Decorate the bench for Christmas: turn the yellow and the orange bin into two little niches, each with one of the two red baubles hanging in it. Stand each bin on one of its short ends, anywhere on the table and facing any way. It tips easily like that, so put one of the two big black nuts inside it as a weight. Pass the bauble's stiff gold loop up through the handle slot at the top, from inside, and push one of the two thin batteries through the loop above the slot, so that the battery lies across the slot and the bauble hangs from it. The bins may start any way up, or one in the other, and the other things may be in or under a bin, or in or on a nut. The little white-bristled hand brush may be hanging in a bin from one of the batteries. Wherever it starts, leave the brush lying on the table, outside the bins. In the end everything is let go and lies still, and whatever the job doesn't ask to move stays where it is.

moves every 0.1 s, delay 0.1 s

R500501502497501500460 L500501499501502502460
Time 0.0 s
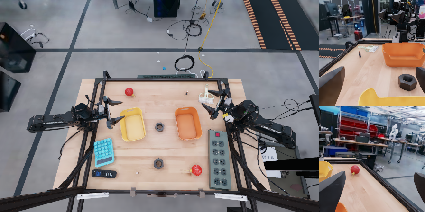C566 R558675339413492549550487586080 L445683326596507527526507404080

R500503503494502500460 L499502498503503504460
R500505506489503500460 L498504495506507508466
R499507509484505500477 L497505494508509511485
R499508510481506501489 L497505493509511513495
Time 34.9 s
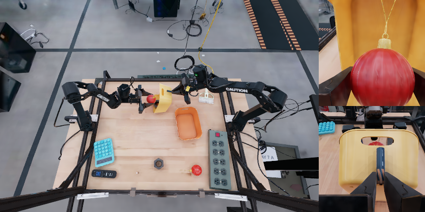C566 R515685353411546498499501600009 L486706353595528512512502401060

L509499501
L507498501
L506499502
L506500501
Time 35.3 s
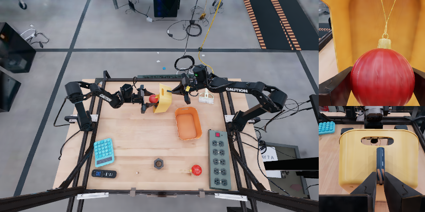C566 R515685353411546498499501600009 L489706353595528513512502401060

L506499500
L506498500
L505499501
L503500501
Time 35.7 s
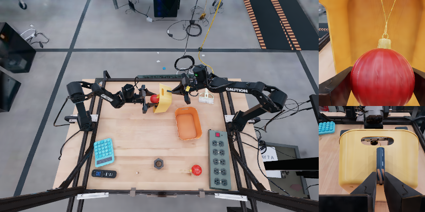C566 R515685353411546498499501600009 L491706353595528513512502401060

hold
hold
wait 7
L501500501500499499490
L502499502
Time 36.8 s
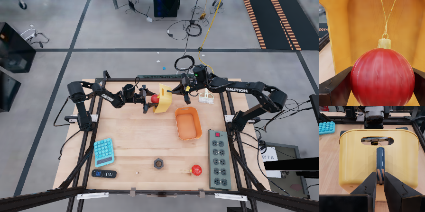C566 R515685353411546498499501600009 L492706353595528513513502401060

L503497502500498500490
L504495503501497500490
L504492501
L503489501
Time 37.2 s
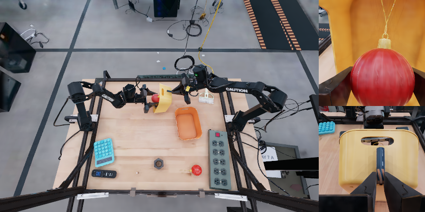C566 R515685353411546498499501600009 L493705354595528516516503401060

L503488500
L503488500
L502491500
L501494500
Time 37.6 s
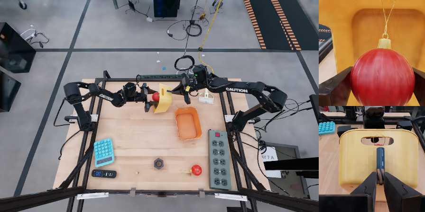C566 R515685353411546498499501600009 L494701354595528516516503401060

L500497500
hold
hold
hold
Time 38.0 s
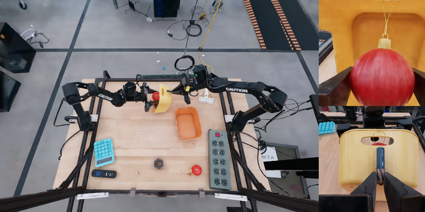C566 R515685353411546498499501600009 L494700354595528516516503401060

hold
R497500499
R494501499
R493501499500501500493
R493501499500502500493
R494499499
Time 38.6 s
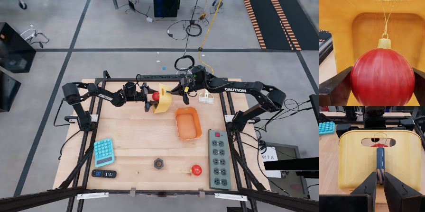C566 R514686352411546499499501600009 L494700354595528516516503401060

R495498499
R494497500
R491496500
R490494500
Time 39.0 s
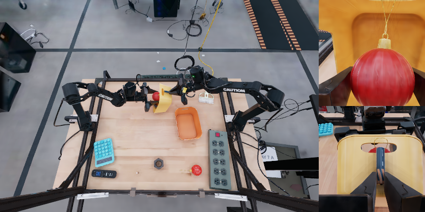C566 R511685352411546500500501600009 L494699354595528516516503401060

R491495500
R493496500
R494497500
R495497501
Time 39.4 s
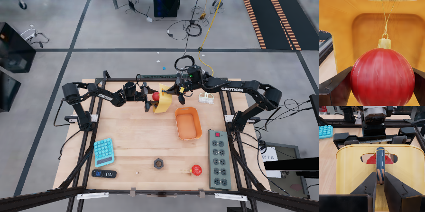C566 R508684352411546500500501600009 L494699354595528516516503401060

R495498501
R495498500
R497499500
R497498500
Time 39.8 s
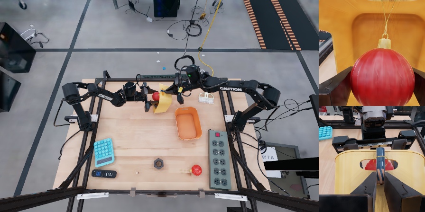C566 R506683352411546500500501600009 L494699354595528516516503401060

R496499501
R497498500
hold
hold
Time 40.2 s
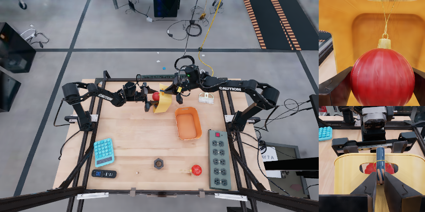C566 R505683352411546500500501600009 L494699354595527516516503401060

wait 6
L502501500500500497490
L503502500500500495490
L503503499499500494490
L504504499499500494490
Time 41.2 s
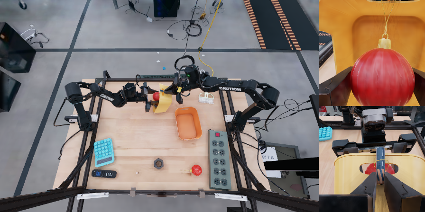C566 R505683352411546500500501600009 L495700354596523516516502401060

R500501500 L504504499500500493490
L503504500500500495490
L502503500500500495490
L503503500499500495490
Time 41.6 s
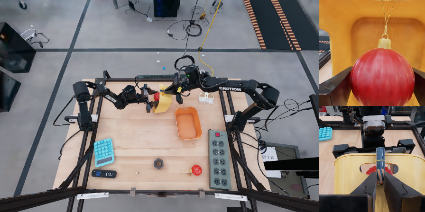C566 R505683352411546500500501600009 L497701354598515516517501401060

L502503500500500496490
hold
L500501500500500500517
L500500500500500501517
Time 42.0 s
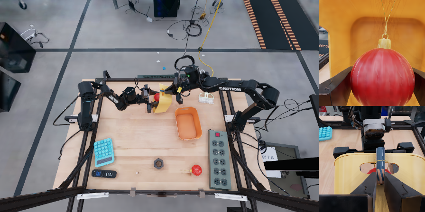C566 R505683352411546500500501600009 L497701354598510516517499401060

L500500500500500500515
hold
hold
hold
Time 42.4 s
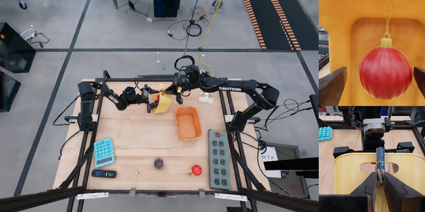C566 R505683352411546500500501600009 L497701354598510516517500401075

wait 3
R500500500500500500514
R500501500500500500512
R500500500500500500509
hold
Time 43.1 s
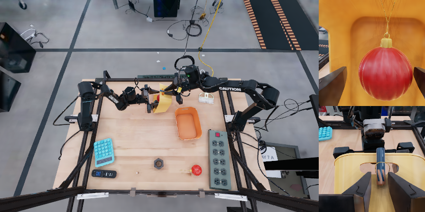C566 R505683352411546500500501600020 L497702354598510516517499401075

hold
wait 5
R502498500 L494500499
R505496500 L488499498
R511493498 L477499495500500501500
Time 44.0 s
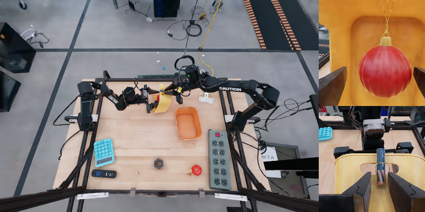C566 R505682352411546500500501600020 L496702354598511517517499401075

R516491496501500499500 L469497494
R521497485502500494500 L472499488496499505460
R523503476503500491500 L479500484494499508460
R515505483502500493500 L489501488496499506460
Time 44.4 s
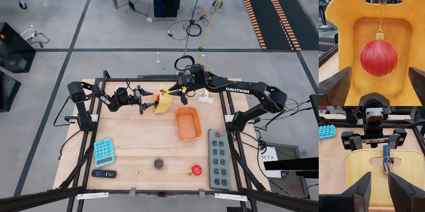C566 R512680348413549501500499600020 L485700350597515517517498402054

R513508482502500493500 L495502489495498506480
R515510476502500491500 L498502485493498508492
R518514470503500488500 L498504482491498510500
R518514471504500488500 L497504482491497511500
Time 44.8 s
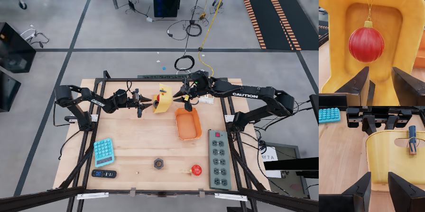C566 R518683339420559502499495600020 L483701345595527517520492402025

R518513470504500489500 L498502482491497511500
R519513469503500489500 L498503482491497511500
R512508482502500493500 L499502489495499506500
R512509482502500493500 L499502489495499506500
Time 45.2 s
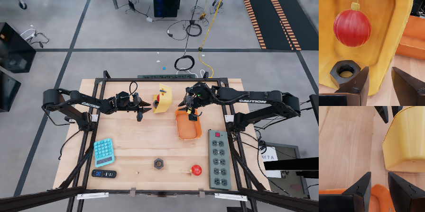C566 R525687327429571505498491600020 L482702338589543517526484405025

R515510476503501491500 L498502486493498509500
R518513469504500488500 L498502481491498511500
R511508483502501493500 L498501489495498506500
R511507483502500493515 L499501489495498506500
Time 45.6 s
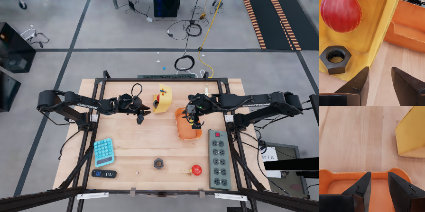C566 R530691318438578508496487599020 L481703332583554514530479407025

R515510476503500491515 L498502485493498508500
R519512469504500488509 L498502481492498511500
R511508482502501493500 L499501489495498506500
R511507482502500493500 L499500489495498506500
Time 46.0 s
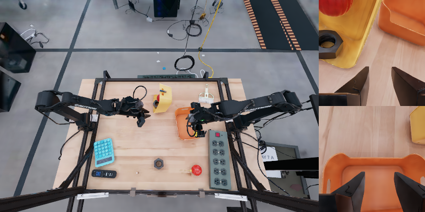C566 R536694308448585511495483598034 L480704326576564512535475410025

R515510476503500491500 L498502485493498509500
R518512470504500489500 L498502481491498511500
R510507483502500493500 L498502489495499506500
R511508482502500493500 L498501488494499506500
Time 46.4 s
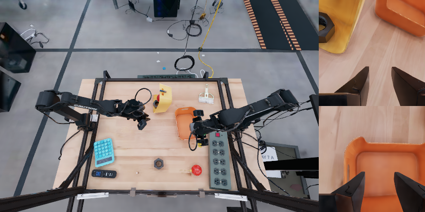C566 R541697299458590515492480598034 L480704321568573508541471413025

R515510475503500491500 L497503483492498510500
R516510473503500490500 L498502481492497511500
R512508480502500492500 L498503478491497512500
R509506485502500494500 L497504474489497514500
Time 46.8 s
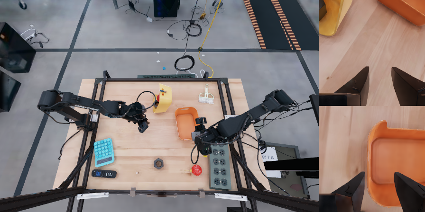C566 R547700290469593518489478597034 L479705315558582503547469417025

R505504492501500497500 L496505471487497516500
R502501497 L495504470486497517500
L495504471487497517500
L495504471487497516500
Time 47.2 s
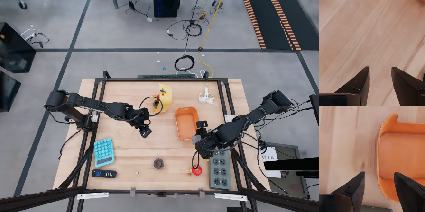C566 R548702287472594519488477597034 L477707304539592490558467425025

L495504470487497516500
L496503471487496517500
L495503471488497517500
L495503471487497516500
